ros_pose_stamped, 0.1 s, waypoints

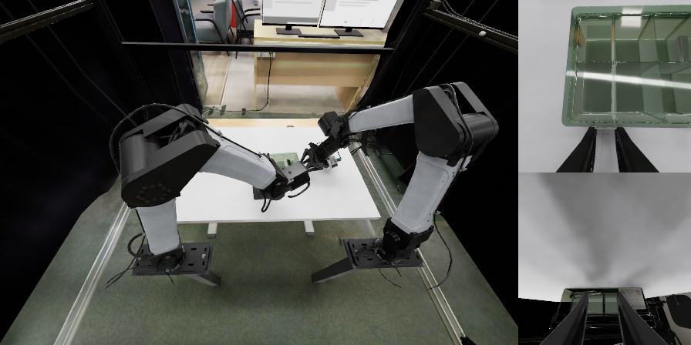R 328 -127 25, -2 53 -85, -100 -8 -2, 40. L 232 36 26, 56 8 -83, 11 -99 -2, 25. Camera -109 81 571, 60 -4 -80, -3 -100 2
right_pose: {position: {x: 0.3282, y: -0.1273, z: 0.0254}, orientation: {x: -0.708, y: 0.651, z: 0.195, w: 0.194}}
right_gripper: {position: 0.0400}
left_pose: {position: {x: 0.2320, y: 0.0364, z: 0.0260}, orientation: {x: -0.954, y: -0.048, z: -0.293, w: 0.026}}
left_gripper: {position: 0.0254}

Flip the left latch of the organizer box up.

right_pose: {position: {x: 0.3254, y: -0.1276, z: 0.0245}, orientation: {x: -0.707, y: 0.650, z: 0.197, w: 0.195}}
right_gripper: {position: 0.0298}
left_pose: {position: {x: 0.2059, y: 0.0361, z: 0.0200}, orientation: {x: -0.997, y: -0.026, z: -0.073, w: 0.015}}
left_gripper: {position: 0.0148}
